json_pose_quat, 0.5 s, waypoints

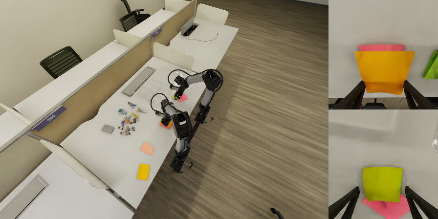R 299 -281 26, 27 5 -96, 10 -99 -2, 93. L 230 38 42, 1 -1 -100, 3 -100 1, 73. Camera -5 473 1016, 28 -46 -84, -85 -52 0
{"right": {"position": [0.299, -0.281, 0.026], "rotation": [0.016, -0.989, -0.047, -0.138], "gripper": 0.093}, "left": {"position": [0.230, 0.038, 0.042], "rotation": [0.005, 1.000, 0.014, 0.005], "gripper": 0.073}}

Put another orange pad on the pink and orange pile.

{"right": {"position": [0.302, -0.281, 0.021], "rotation": [0.016, -0.988, -0.050, -0.144]}, "left": {"position": [0.233, 0.041, 0.028], "rotation": [-0.004, 1.000, 0.019, -0.001], "gripper": 0.061}}
